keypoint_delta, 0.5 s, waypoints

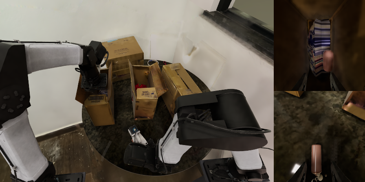R 6 658 229, -30 77 57, 86 -4 51, 45. L -179 502 431, -3 98 21, 100 1 9, 42. Camera 678, 0 76 65, 100 0 0

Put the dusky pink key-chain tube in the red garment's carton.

R494506505498499496490503492 L448405514501499505501500506
